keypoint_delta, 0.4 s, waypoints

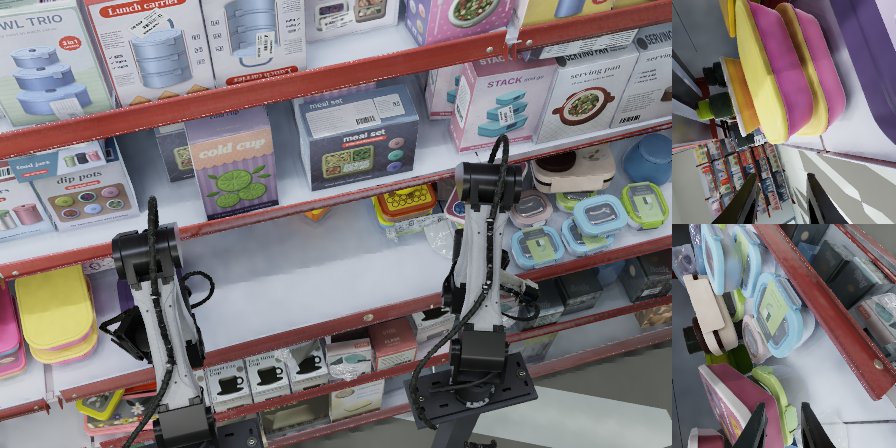R 329 1468 815, 54 57 62, -32 82 -47, 26. L -417 1430 638, -86 44 26, 39 90 -21, 35. Camera 1562, 0 85 52, 100 0 0

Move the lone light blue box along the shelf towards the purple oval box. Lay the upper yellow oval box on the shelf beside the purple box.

R507520502510506487509498493 L491503509509508513504501516
